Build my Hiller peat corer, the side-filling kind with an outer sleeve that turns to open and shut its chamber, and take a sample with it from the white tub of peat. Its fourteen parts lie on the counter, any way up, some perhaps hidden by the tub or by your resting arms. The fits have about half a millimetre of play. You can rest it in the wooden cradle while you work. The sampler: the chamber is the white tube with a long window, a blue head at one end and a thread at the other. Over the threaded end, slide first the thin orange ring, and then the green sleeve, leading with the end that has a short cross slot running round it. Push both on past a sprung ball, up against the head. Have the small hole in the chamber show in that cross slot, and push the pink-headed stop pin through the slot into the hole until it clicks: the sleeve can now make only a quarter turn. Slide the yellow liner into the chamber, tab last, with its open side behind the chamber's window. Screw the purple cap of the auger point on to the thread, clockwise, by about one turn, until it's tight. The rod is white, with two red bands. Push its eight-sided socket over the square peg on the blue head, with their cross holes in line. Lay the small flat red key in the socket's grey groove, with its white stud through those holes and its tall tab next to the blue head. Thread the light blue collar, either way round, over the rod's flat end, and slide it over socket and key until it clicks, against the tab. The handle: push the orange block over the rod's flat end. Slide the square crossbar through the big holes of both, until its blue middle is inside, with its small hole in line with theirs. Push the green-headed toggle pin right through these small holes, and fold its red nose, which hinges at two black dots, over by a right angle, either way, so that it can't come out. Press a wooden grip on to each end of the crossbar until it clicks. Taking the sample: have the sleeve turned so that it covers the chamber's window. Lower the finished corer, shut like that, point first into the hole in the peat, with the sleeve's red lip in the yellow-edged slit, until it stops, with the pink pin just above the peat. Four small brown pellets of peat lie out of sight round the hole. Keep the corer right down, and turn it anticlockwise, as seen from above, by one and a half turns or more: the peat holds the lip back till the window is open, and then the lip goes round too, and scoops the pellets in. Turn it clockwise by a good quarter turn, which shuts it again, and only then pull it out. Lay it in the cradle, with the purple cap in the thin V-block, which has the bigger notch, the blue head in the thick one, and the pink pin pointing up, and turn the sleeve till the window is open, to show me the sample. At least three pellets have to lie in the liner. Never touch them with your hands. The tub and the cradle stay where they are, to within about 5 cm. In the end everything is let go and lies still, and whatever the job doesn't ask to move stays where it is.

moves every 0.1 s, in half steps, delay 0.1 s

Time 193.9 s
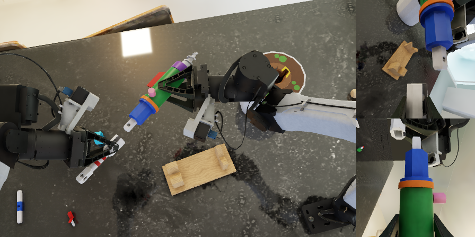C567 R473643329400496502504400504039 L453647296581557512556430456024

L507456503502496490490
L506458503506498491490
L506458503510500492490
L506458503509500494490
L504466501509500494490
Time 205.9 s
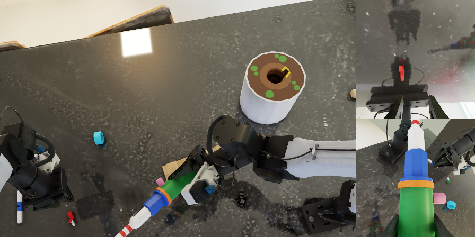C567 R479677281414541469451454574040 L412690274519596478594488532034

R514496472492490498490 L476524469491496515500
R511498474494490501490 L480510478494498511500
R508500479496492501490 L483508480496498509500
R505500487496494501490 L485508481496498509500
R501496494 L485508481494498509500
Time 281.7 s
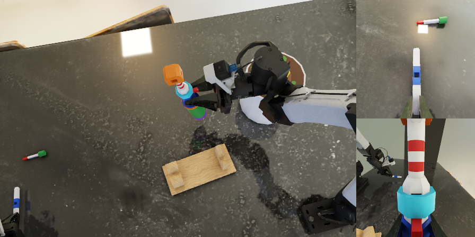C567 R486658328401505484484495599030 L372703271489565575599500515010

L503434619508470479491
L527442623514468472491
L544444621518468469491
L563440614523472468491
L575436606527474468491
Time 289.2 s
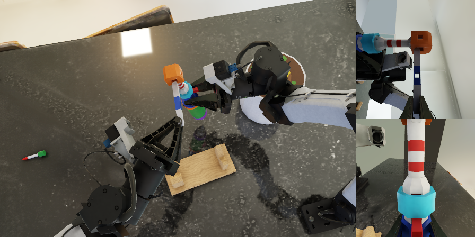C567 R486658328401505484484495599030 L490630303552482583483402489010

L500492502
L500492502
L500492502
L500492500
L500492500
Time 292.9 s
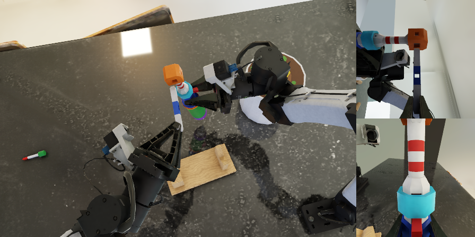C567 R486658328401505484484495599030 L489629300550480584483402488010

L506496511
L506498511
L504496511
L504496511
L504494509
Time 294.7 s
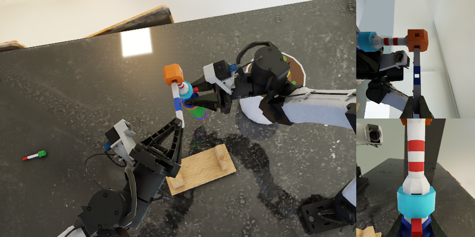C567 R486658328401505484484495599030 L490629302551480584482402487010

L499502504
L501502504
L501502506
L501502506
L501502504
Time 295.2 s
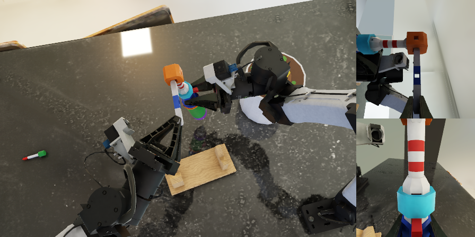C567 R486658328401505484484495599030 L489628303550479584482403487010

hold
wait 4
L500502502
L499502504
L500500508
L500500510
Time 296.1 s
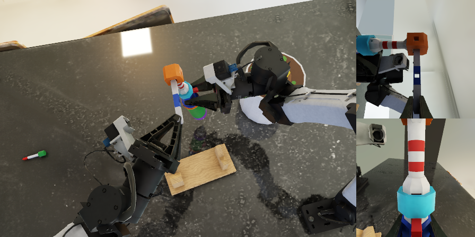C567 R486658328401505484484495599030 L490628304551479584482403487010

L500500510
L498500510
L498500510
L498500510
L498500510
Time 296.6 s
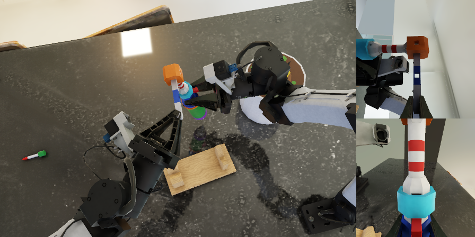C567 R485658328401505484484495599030 L489628306551480584482402487010

L498500510
L499500506
hold
hold
hold
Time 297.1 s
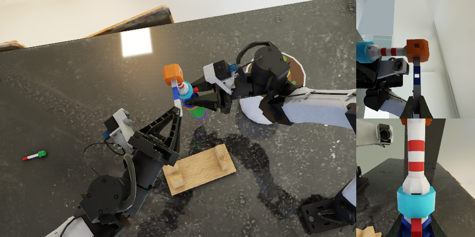C567 R485658328401505484484495599030 L489628307551480584482402487010

R499500494500498500490 L497500506
R500498488502494500490 L492500511498498500491
R499496484504492501490 L489500514
R500496480506490501490 L487500516498494500491
R500496482506490501490 L488502512498494500491
R499494484504492503490 L489500514
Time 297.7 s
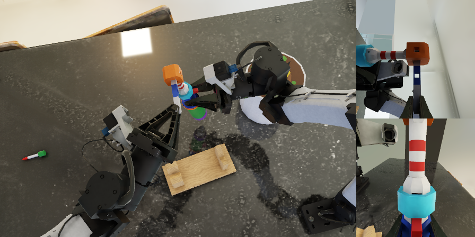C567 R486658327402505483483495598030 L489628309552480583482402488010

R499494484504492503490 L488500518
R499494484504492503490 L490500518
R500496482504492501490 L490502520498494500491
R500496482504490501490 L487502524498494500491
R499496484504492501490 L488502518
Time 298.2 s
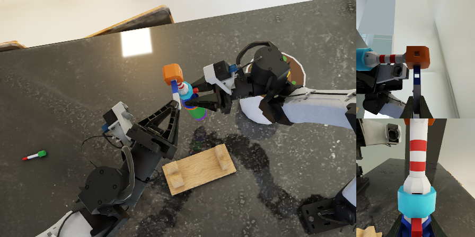C567 R486658327402505483483495598030 L488628311552480583482402488010

R499498494502498500490 L493504513500496500491
R501498504500504500490 L496504509500498500491
R501500515498508500490 L500504508500500500491
R502502519496510499490 L501502506500502500491
R502502519496510499490 L500502510
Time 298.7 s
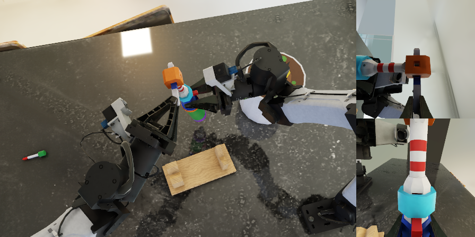C567 R485658326402505480480494598030 L488627312551480584482402488010

R502502519496510499490 L499502516
R503502517496508499490 L500502512
R503502517496508499490 L499502514
R503502515496508499490 L499502514
R503502515496508499490 L500502510
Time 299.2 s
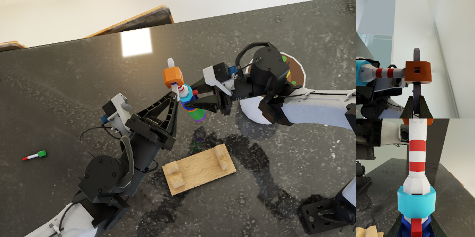C567 R485658326402505481481494598030 L488627315552481583482402488010

R501502515496508499490 L499504504
R500502510496506499490
R500502510496506499490
R500502508
R501502506 L502504500
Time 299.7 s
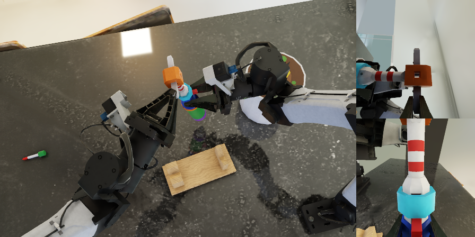C567 R485658327402504482482494598030 L488627316552481583482402489010

R501502504
R501502504 L502504498
L500504498
hold
hold
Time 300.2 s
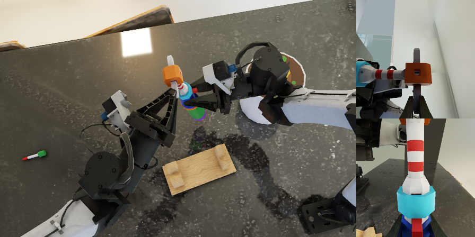C567 R485658327401504484484495599030 L488627316552480583481402488010

hold
hold
L500504500
L500504502
L500502502
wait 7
L499502504
L499502506
L499502506
L501500506
L501498504
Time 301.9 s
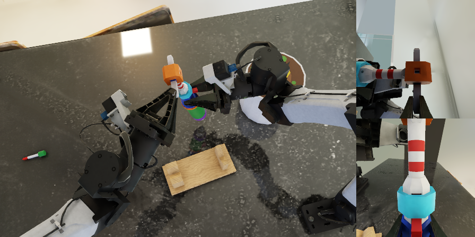C567 R485658328401505484484496599030 L488627317552480583482402489010

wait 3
L499496504
L499496506
L499496506
L499496506
L499496504
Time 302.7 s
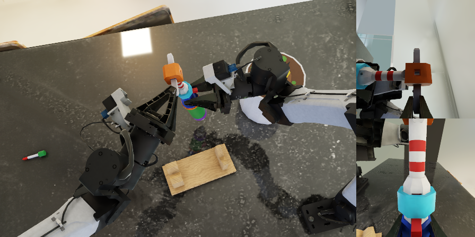C567 R485658328401505484484496599030 L488627318552481583481402489010

L500496502
L500496500
hold
L500496500
hold
L500496500
hold
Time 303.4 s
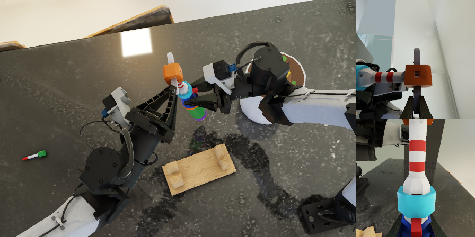C567 R485658328401505484484496599030 L488627318552481583482402489010

L499496496
L499496494
L499496494
L500496492
L500496492
L499496494
L499496494
L500496492
L499496494
L499496494
L499496496
L497496495
L499498496
L499498496
L499498496
L499498494
L500498492
L500500492
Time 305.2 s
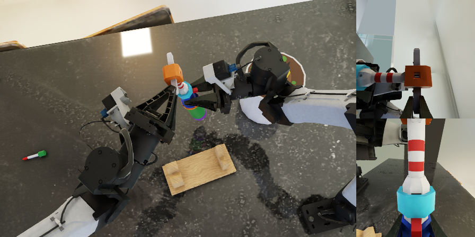C567 R485658328401504484484496599030 L488627318552481583482402489010

L499500494
L499500496
L499500496
L499500496
L499500496
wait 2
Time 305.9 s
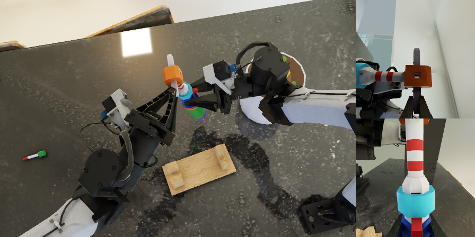C567 R485658328401504484483495598030 L488627317552481583482402489010

hold
hold
L500502500
hold
hold
L500504500
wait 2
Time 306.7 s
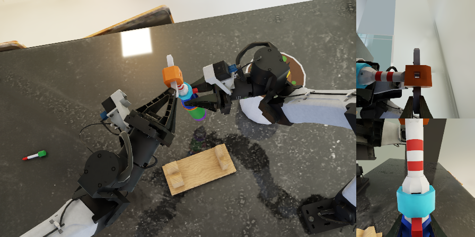C567 R485658327402504483483495598030 L487627317552480583482402489010

hold
hold
hold
hold
hold
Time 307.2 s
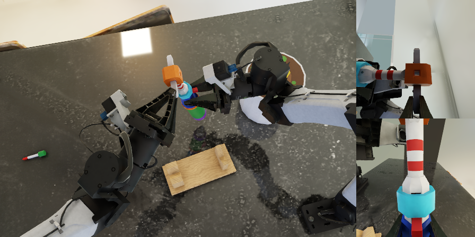C567 R485658328401504484484495599030 L487627317552480583482402489010

hold
L502502502500500500523
L502502502500500500523
L502504502498500502516
L502506502
L502506502
hold
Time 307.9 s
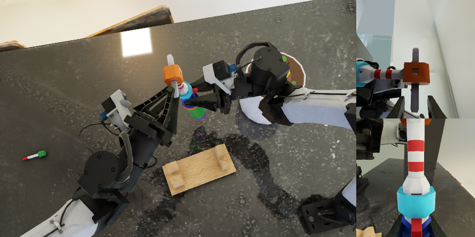C567 R485658328401505484484495599030 L487627316552480583481402488031

L487506481
L473512462
L457534490488490510500
L450556529476480520500
R484494497500500502490 L431582570462468527500
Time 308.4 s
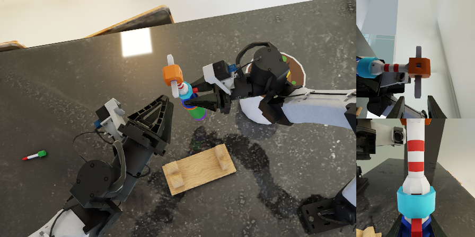C567 R485658328401505484484495599030 L484631313552487584486401493031

R468490498499502506490 L406586594457458530500
R452482497498504510490 L389570597458454528500
R434480493496504511490 L382564591458454526500
R420482495491504513490 L371566575454454526500
R413478497489508514490 L363568563452454525500
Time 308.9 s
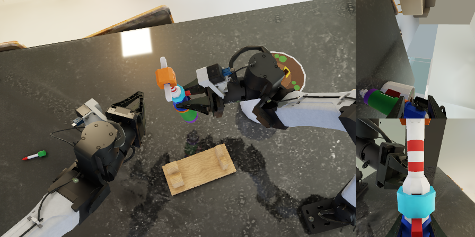C567 R478655324401499483483494598030 L462656329523537590513407535031

R413472495489508516490 L355562543451452523509
R418470494488510518490 L350558530451452523509
R427470496488510518490 L347554511449452523500
R435474498486510518490 L345552500449452523500
R443476499487508516490 L344550484445450522500
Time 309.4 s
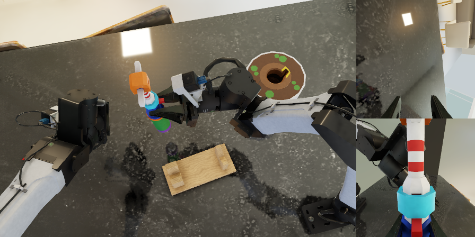C567 R465650319402489484484497599030 L435672331491571569515432572040

R447478500487508516490 L345548472443450521500
R460484506490508510490 L346550464439448519500
R471490511495508507490 L349554460437448520500
R480492517497506506490 L361562461439452519500
R482492517499506506490 L373566461444458518500
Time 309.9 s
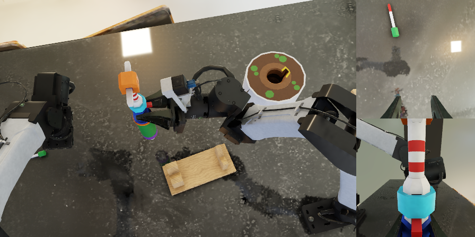C567 R460647316402483486485502599030 L405685321465592519495478597040

R483492515499506506490 L405566475465470514500
R483494515499506506490 L431566491484480511500
R486494509499504504490 L460542498494488509500
R491496504 L473526493495492507500
R496496499 L480520488493494507500
